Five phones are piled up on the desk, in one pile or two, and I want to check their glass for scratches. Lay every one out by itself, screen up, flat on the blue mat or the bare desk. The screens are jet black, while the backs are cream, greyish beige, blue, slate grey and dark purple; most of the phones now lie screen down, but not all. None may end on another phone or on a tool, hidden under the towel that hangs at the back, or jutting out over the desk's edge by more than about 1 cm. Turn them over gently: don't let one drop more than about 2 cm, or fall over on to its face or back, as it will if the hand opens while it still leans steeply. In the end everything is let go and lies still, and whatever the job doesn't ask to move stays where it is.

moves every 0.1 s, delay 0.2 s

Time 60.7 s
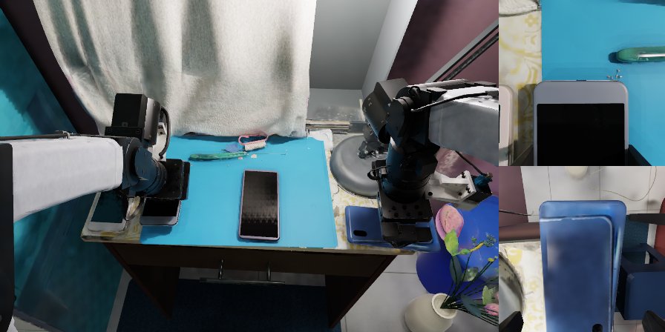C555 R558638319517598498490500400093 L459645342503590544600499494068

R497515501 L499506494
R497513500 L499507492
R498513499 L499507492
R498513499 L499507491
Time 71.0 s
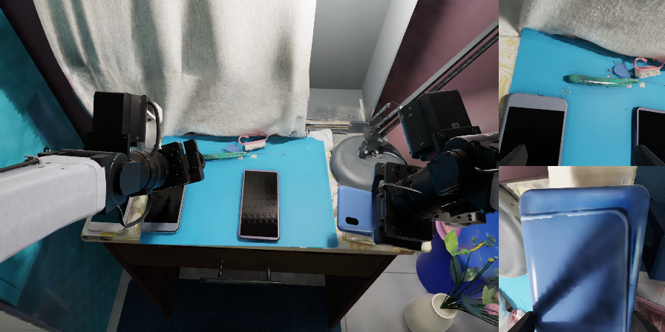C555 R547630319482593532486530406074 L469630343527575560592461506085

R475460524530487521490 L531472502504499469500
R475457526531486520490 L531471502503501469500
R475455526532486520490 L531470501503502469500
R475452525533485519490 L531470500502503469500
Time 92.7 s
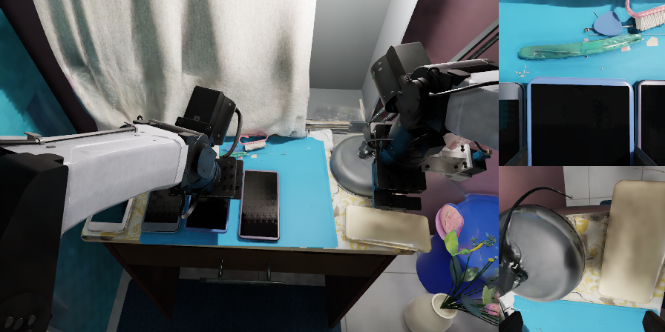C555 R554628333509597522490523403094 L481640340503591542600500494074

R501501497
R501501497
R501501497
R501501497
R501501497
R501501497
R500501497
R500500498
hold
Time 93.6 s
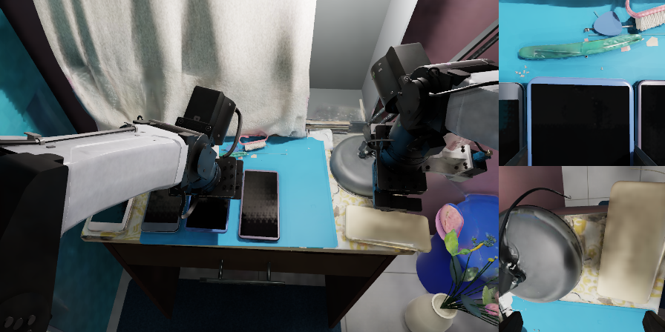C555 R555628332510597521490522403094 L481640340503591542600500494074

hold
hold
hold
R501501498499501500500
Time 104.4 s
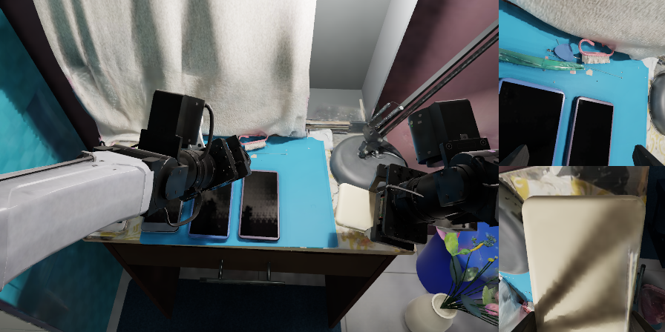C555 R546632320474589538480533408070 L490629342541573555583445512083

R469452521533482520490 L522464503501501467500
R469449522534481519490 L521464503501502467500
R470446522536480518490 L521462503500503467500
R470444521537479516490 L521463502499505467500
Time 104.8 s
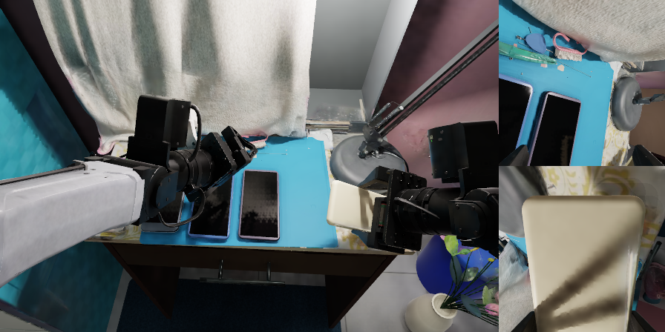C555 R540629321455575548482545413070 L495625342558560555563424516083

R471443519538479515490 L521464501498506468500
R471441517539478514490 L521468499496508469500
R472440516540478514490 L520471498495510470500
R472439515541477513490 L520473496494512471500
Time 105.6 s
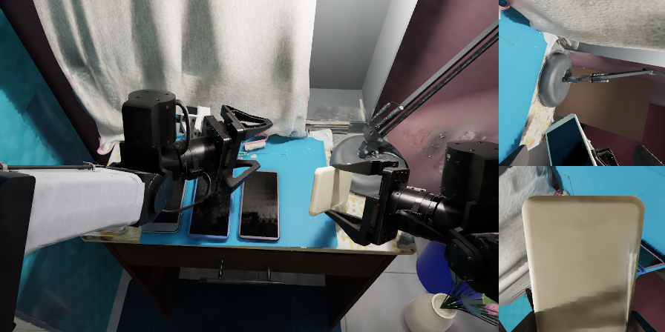C555 R528618324425537555487573433070 L506614342587527542517405526083

R478456503538479506490 L520490493501514485500
R482461501534483504490 L516487493504512489500
R485466500531485503490 L511483495506509492500
R486469500530487502490 L507482498506506494500
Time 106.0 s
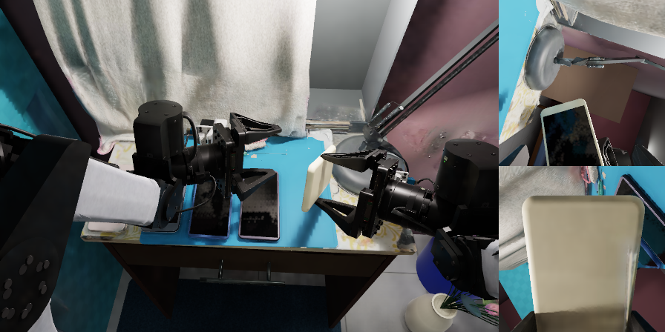C555 R524615326416522550489583446070 L511617340593517531507406533083

R487474499528487502490 L505485499506505496500
R487476498526488501490 L504488499505505497500
R488476498525488501490 L504490499505504498500
R488476498525489501490 L504491499504504498500
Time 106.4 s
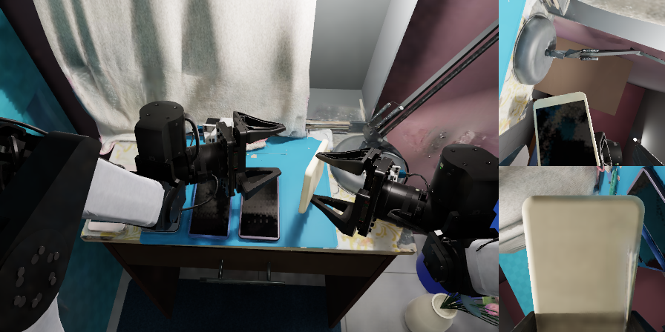C555 R522615327414516548490588453070 L511615340594514530504405531083

R488477498524489500490 L504491500504504498500
R489476498522490500490 L503491500504504498500
R491474498521492500490 L503491500504504498500
R492473499520493500490 L503492499504504498500
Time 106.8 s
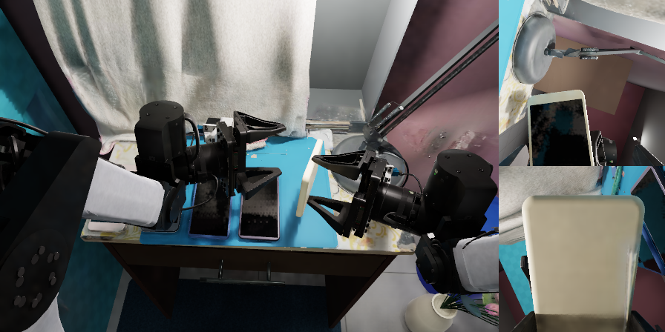C555 R521617327411512545491590458070 L512615340595514530504405531083

R492474499519493500490 L503492499504504498500
R493476498517493499490 L503492500504504498500
R493477498516493499490 L503492500504504498500
R493478498516493499490 L503492500504503498500
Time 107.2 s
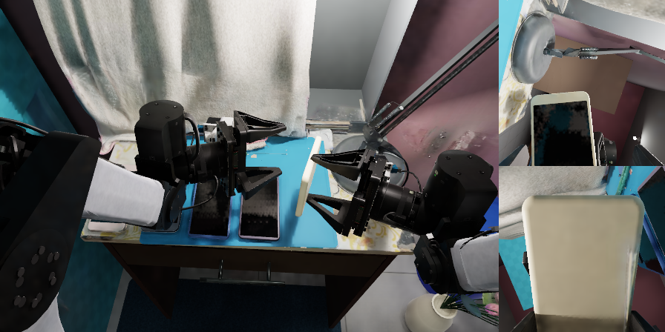C555 R521615327411510544491592461070 L512614340595513529504405531083

R493478498515493500490 L503492500505503498500
R493478499515494500490 L503492500505503498500
R493478499515494500490 L503493500504503499500
R493478499515494500490 L503494499504503499500
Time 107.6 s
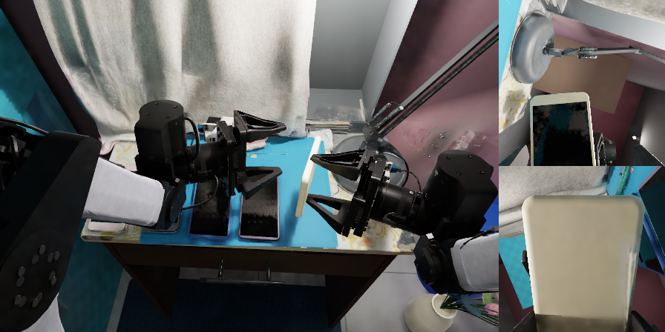C555 R521615327411510544491592462070 L512614340595513529504405530083

R493478499515494500490 L503494499504503499500
R493478499515494500490 L503494499504503499500
R493478499515494500490 L503494499504503499500
R493478499515494500490 L503494499503503499500
R493479499515494500490 L502494500503503499500
R494480500514495499490 L502495500503503499500
R496483501512496499490 L501496500503502499500
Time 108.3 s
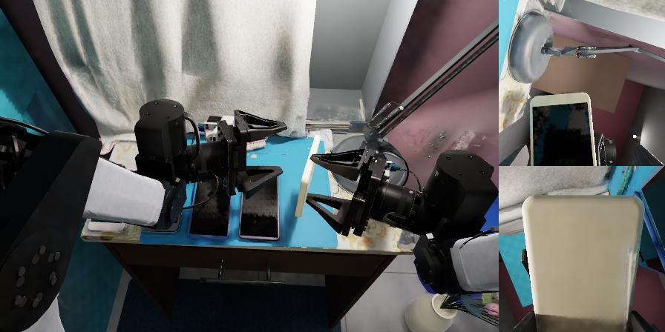C555 R520615326410509543492593464070 L512614340595513529504405530083

R498485503510497499490 L501497500503502499500
R498485503509498500490 L501497500502502499500
R498485503509498500490 L501497500
R498486503509498500490 L501497500
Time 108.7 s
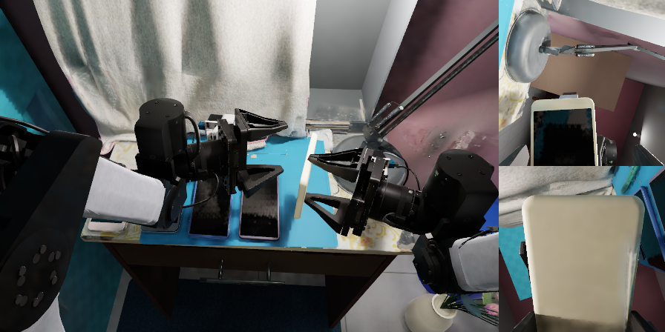C555 R519614325409507541493594467070 L512613340595512528504404529083

R498486503508498500490 L501497500
R498486503508498500490 L501497500
R499486504508499500490 L500497501
R498487504508499500490 L500498500
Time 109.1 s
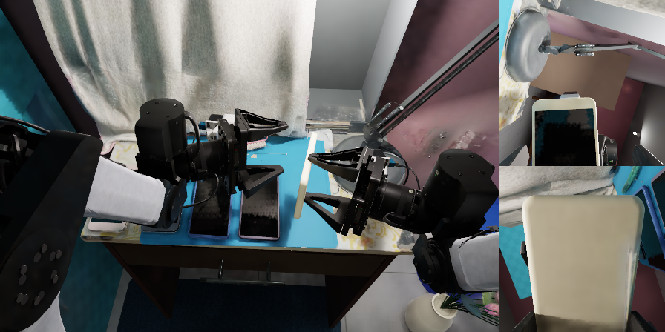C555 R519613325409507541493594467070 L512613339595512528504404528083

R498487504508499500490 L500498501
R499487504508499500490
R499487504508499500490
R499487504508499500490 L500498501
R499487504508499500490 L500498501
R499487504508499500490
R499487504508499500490
R499489503507499500490
R499492502505499499490
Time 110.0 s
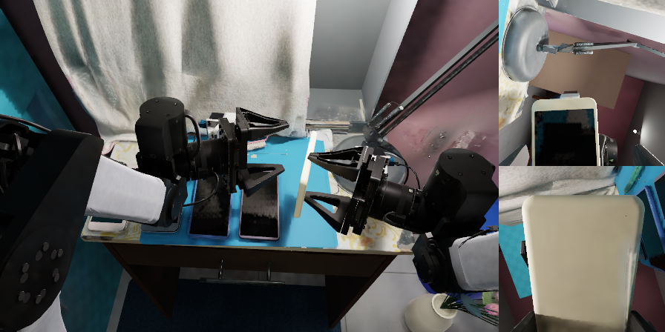C555 R519612326409506541493595469070 L513613340596511527503404527083

R499496500
R499497500
R499498499
R500498500
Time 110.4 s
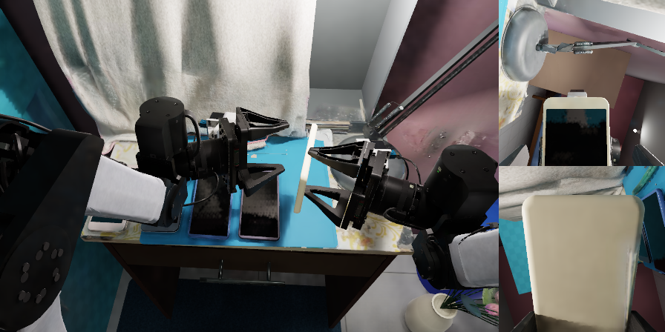C555 R519610326409504540493596474070 L513613340596511526503404527083

R500498500
R499498500
R500498500
R500498500 L504500497500501500513
L509500494500502500513
R500498500 L513500491500504500507
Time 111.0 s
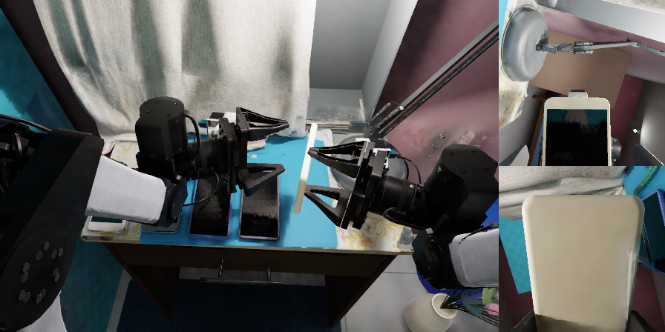C555 R519610326409504540493596474070 L513613340596511526503404527086

L516500488500505500500
R500498499 L515500489500504500500
R500497499 L511500492500503500500
R500497499 L509500493
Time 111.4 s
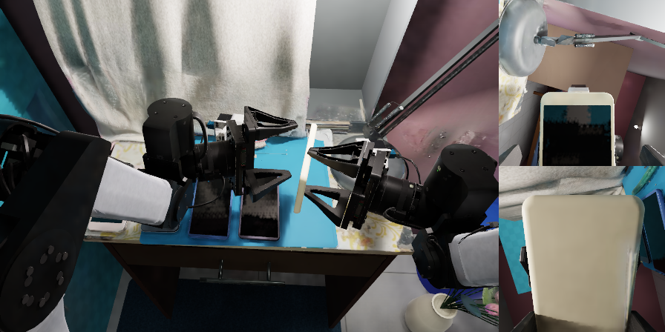C555 R519611327409505540494596473070 L517612337597511522504404527094

R500496499 L508500494500502500500
R500497499 L508501493500502501500
R500496500 L508501494
R500496500 L507501494500502501500
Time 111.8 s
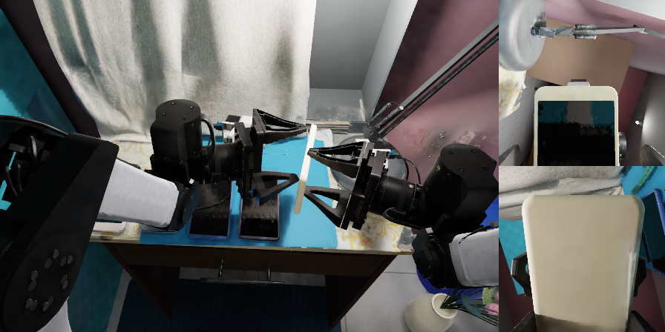C555 R519611326409505540494596473070 L519612335597510520505404526094

R500496500 L506501495
R500496499 L504501496
R500496499 L503501497
R500497499 L502501498
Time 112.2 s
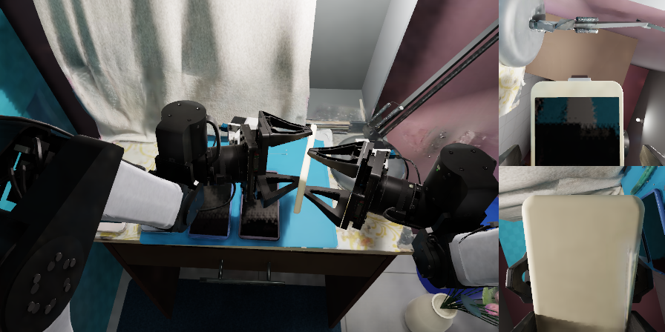C555 R519611327409505540494596473070 L521612334598510518505404526094

R500498499 L502501498
R500498499 L502501498
L502501498
L502501498
R500498499 L502501498
R500498500 L501501499
hold
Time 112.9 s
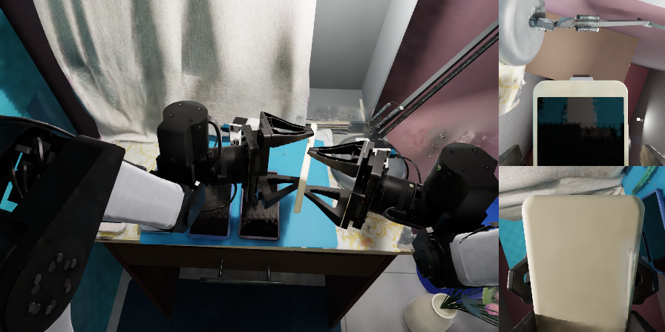C555 R519610327409505540494596473070 L521612334598511518506404526094

hold
L499499500500499500466
L500499500500499500466
L500498500500500500483
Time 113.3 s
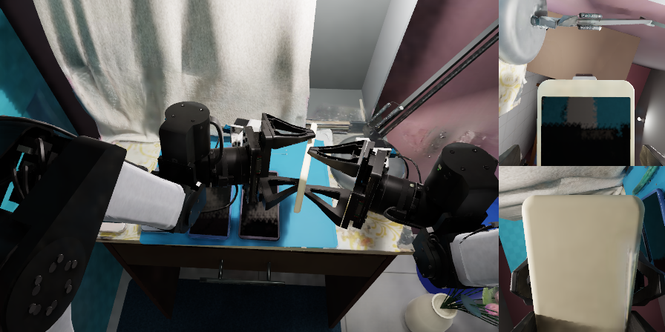C555 R519610326409505540494596474070 L521613333598511517506404527078

R500498500 L499500500499500500491
L499500500499500500491
L499500500500500500491
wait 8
R500498500501500501525
R500498500501500501525
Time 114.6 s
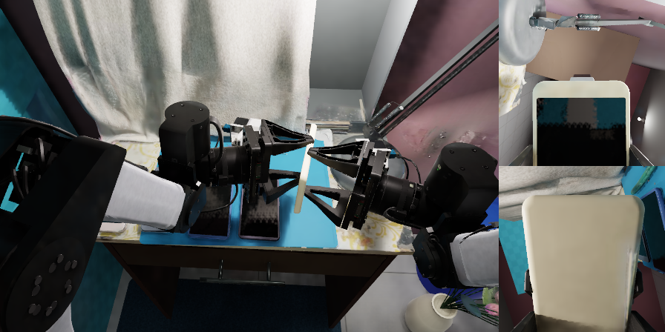C555 R519610326408505540494596473070 L521613333598511518506404526070

R500500500500500500518
R500507500496500500500 L500498499
R500508500495500500500 L500498499
R500508500495500500500 L500498500
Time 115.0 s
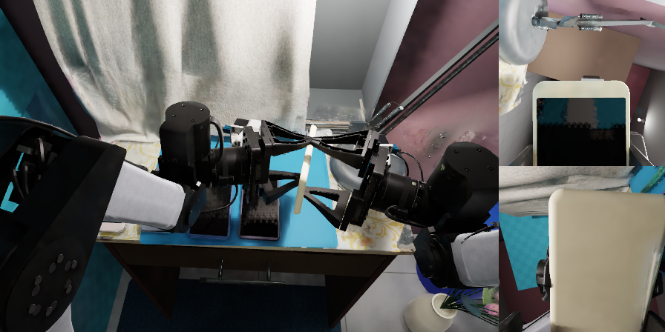C555 R519608326408503540493597478093 L521613333598512517507404527070

R503507498495500500500 L500498500
R506507496495500500500 L500498500
R514506492496501499500 L499498500
R521506488497502498500 L497498501
R526506486498505496500 L494501502500498501490
R528507487498508493500 L492503503500497503490
R523514487495510490500 L492506505501494508490
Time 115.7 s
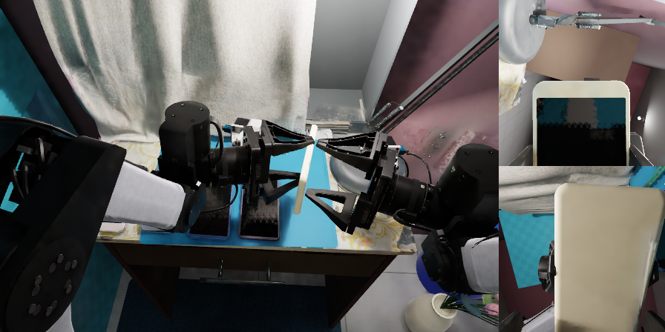C555 R523605324409502542494598483094 L521613333598511517507404526070

R520522489492511488500 L494508505502491512490
R519527492490513487500 L499509505504489517490
R520532494489514486500 L502511505505488521490
R521535494487514484500 L505515504505489525490
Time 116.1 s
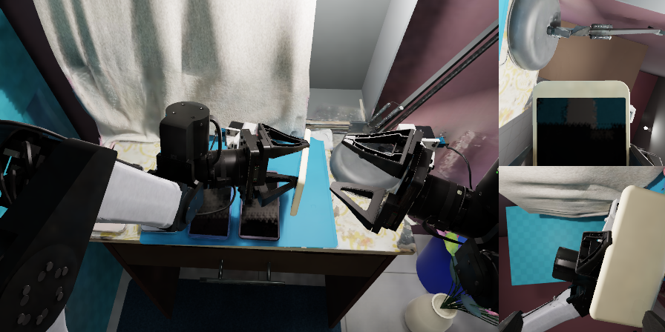C555 R528599321413505549502600493094 L519616334596519522513405528070

R522535494487514483500 L505516505505490527490
R523535494486513482500 L503513508506491528490
R523532495487513481500 L502511509507493528490
R524529495487512479500 L501510508508495529490
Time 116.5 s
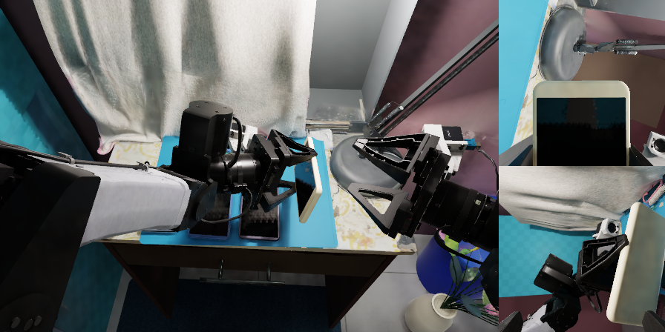C555 R533598319421515559516599496094 L522622334586540530532409527070

R524527493487511478500 L500510507508496529490
R525527492487510476500 L499509506508498529490
R526528490486509474500 L498509506507499529490
R526529489485507473500 L498511506507501529490
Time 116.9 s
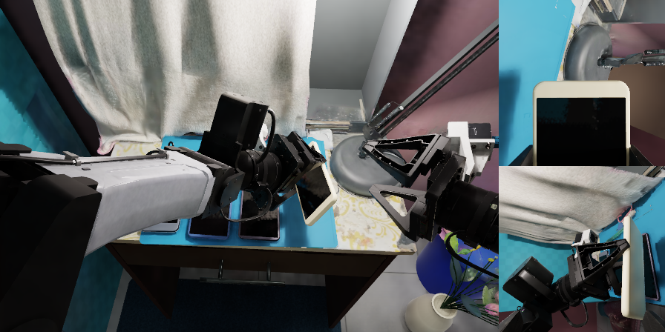C555 R538597318432528568534594495094 L524626335572560535555420524070

R526528487484506472500 L497515505506501530490
R525528486483505472500 L496520503504502531490
R525528484482504471500 L495521502504503531490
R524528483482502471500 L495518503504504531490
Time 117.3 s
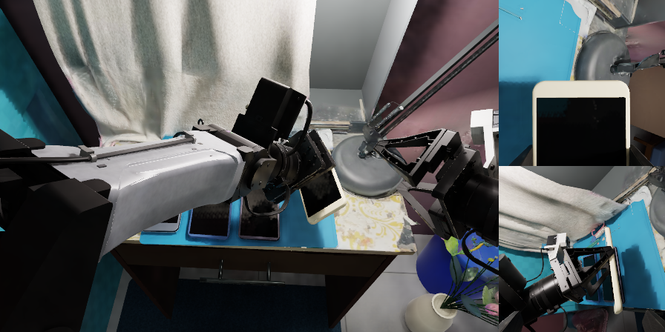C555 R545596318448546572559580491094 L526628337552576539577439516070

R523527481482500471500 L494516503505505531490
R523527481481499472500 L494516504505506530490
R523527481480498472500 L493516503505506530490
R523527481478496472500 L492519503505507530490
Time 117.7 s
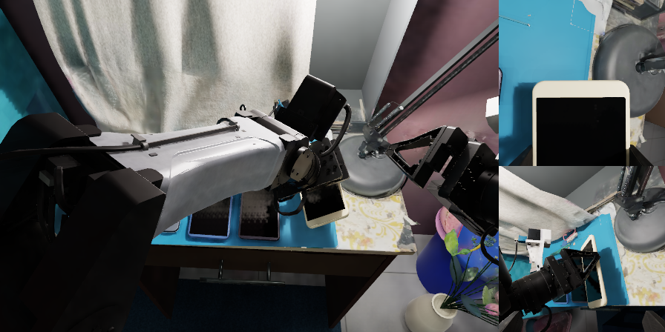C555 R551595316464561571578561487094 L528632337533586539592461508070

R523526480478496472500 L492520502505507530490
R522525479478495472500 L491519502504506527490
R521525478478495474500 L490516502503505523490
R518524480480496480500 L489510503503503517490
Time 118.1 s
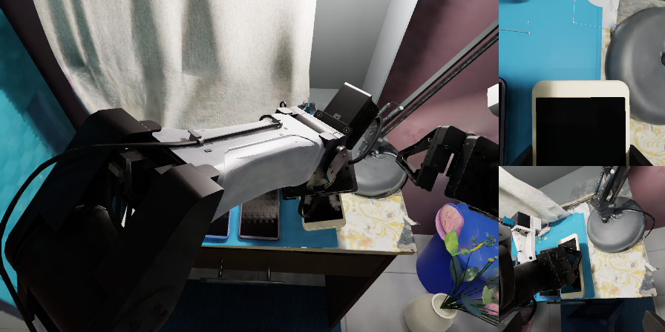C555 R555594315477572565591541488094 L529637338517590540598482499070

R517524481480497483500 L489504503503501512490
R515523481481496484500 L492501503503499508490
R514520482481496484500 L495500502502499506490
R512520483483497487500 L496500502502499505490
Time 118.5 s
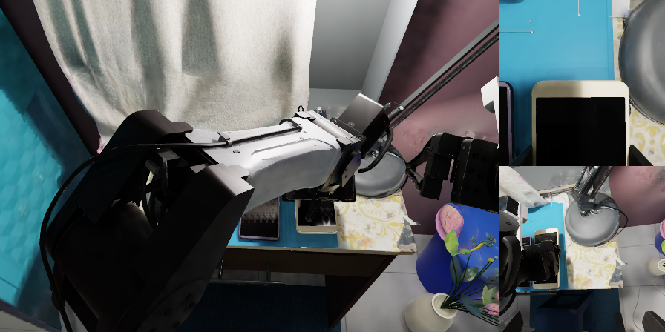C555 R560595313489581558598520490094 L527640338507591541600495494070

R512519483483497487500 L497500502502499504490
R513519483482497487500 L497501502502499504490
R510518484483498490500 L497501502501499504490
R508519485485500493500 L497501502501499504490
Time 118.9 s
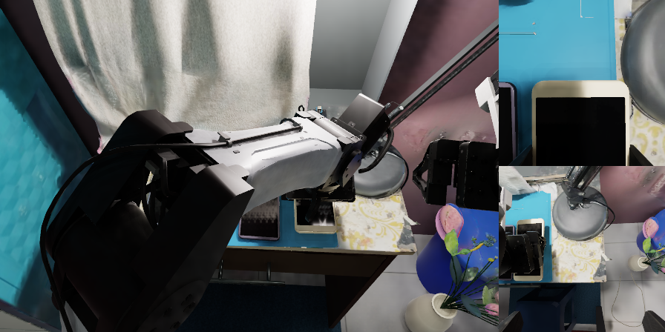C555 R562595311497585553600507494094 L527640338506591541600496494070

R506520485486501495500 L497501502501498504490
R505519486487501497500 L497501502501498504490
R505519487488502497500 L496501501501498504490
R504518488488502498500 L496502501501498504490
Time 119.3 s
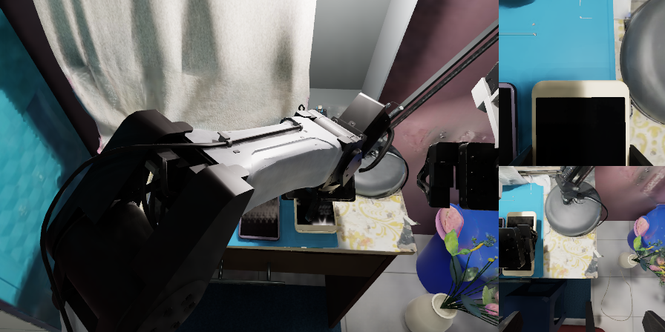C555 R563595311500586551600503496094 L527640338506591541600496494070

R504518488488502498500 L496502501502498504490
R504518488488502498500 L496502501502498504490
R504518488488502498500 L496502501501498504490
R504518488488502498500 L496502501501498504490
R504518488488502498500 L497502501501498504490
R504518488488502498500 L497502501501498504490
R503516489490502499500 L497502501501498503490
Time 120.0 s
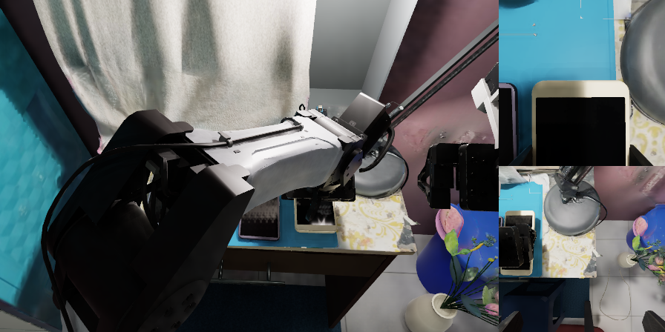C555 R563595311500586551600502496094 L527640338506591541600496494070

R502510491493501499500 L497501501501498503490
R501505493496501500500 L497501501502498503490
R501504495497501500500 L497501501502498503490
R501503496 L497501501502498503490
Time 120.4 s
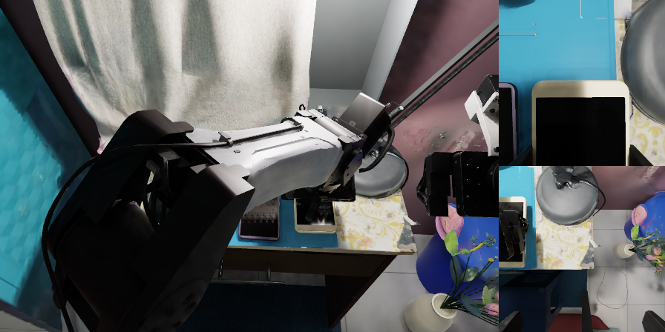C555 R564598309502590544600500495094 L527640338506591541600497494070

R501503496 L497501501501498503490
R500503497 L497501501501498503490
R500503497 L497502501501499503490
R500503497 L497501501501499503490
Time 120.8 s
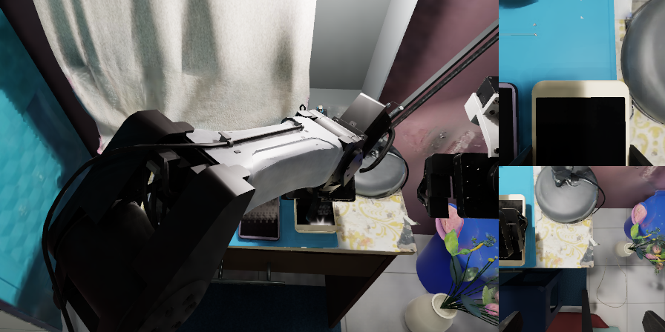C555 R564599309502590544600500495094 L527640338505591541600497494070

R500502497 L497502501501499503490
R500503497 L497502501501498503490
R500502497 L497502501501498503490
R501502498 L497502501501499503490
R500502498 L497502501
R500502498 L497502501
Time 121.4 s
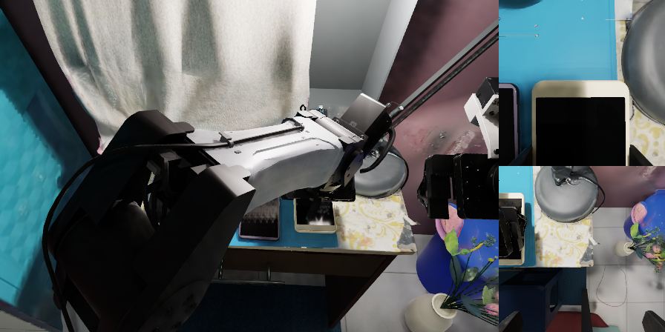C555 R564599308502590543600500495094 L527640338505591542600497494070

R501502498 L497502501
R500502498 L498502501
R500502498 L498502500
R500502498
R500502498
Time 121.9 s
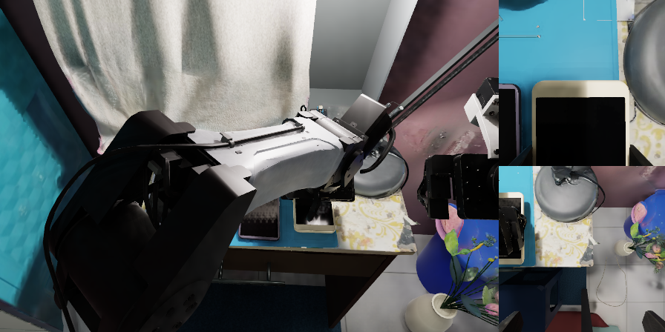C555 R564599308502590543600500495094 L527640338504591542600499494070

R500502498
R500502499
R500501499
hold
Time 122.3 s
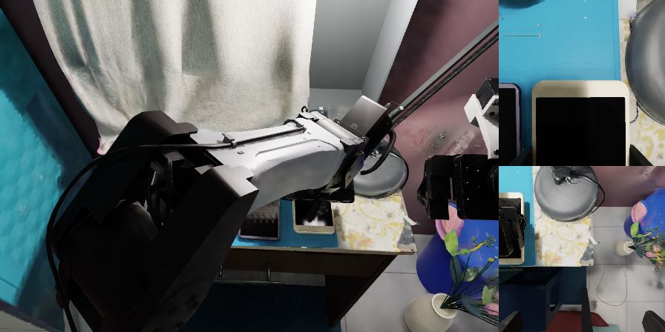C555 R564599308502590543600500495094 L526640338503591542600499494070

hold
hold
hold
L500502501
